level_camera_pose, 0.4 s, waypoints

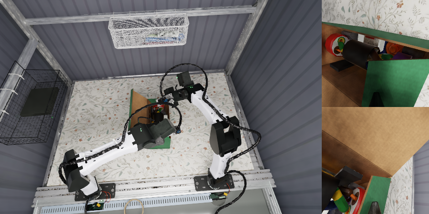R -19 763 486, -84 54 7, -31 -57 76, 0. L -28 766 318, 10 83 55, 18 53 -83, 0. Camera 962, -1 86 51, 100 1 0
R495691372416554507469443576000 L493692329510583555518553417000

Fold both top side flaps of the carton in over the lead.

R497690370416554507469443576000 L495688329512583554516552416000
